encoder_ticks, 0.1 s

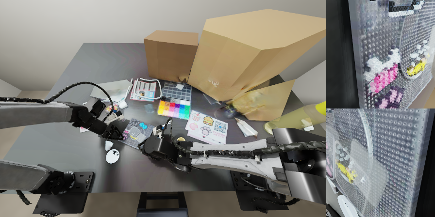R joints 76 119 63 15 1 97, 132 97 23, 21 72 -66, -28 -60 -75, 31. L joints -18 99 42 -38 49 3, 178 210 23, -28 -71 -65, -18 -63 76, 30. Camera 51 3 541, 50 -1 -87, -1 -100 1
2909,3399,2760,2217,2061,3150,31,1844,3173,2521,1621,2610,2077,30

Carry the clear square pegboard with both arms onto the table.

2910,3379,2746,2197,2068,3146,32,1851,3165,2531,1588,2585,2096,32
